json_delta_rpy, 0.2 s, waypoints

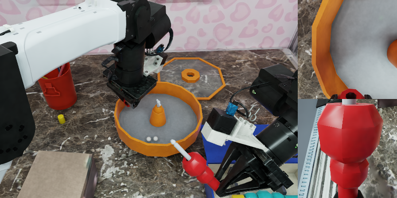R 139 -116 146, -31 74 -59, 91 6 -40, 15. L 379 38 117, 19 5 -98, -67 -73 -17, 26. Camera -56 19 543, 71 -4 -70, -6 -100 0

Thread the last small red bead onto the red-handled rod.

{"right": {"position": {"x": -0.5, "y": 0.6, "z": 0.1}, "rotation": {"roll": -0.1, "pitch": 0.1, "yaw": 0.4}, "grip": 0.00}, "left": {"position": {"x": -42.6, "y": 11.1, "z": 65.0}, "rotation": {"roll": 7.8, "pitch": -6.6, "yaw": -17.4}, "grip": 0.16}}
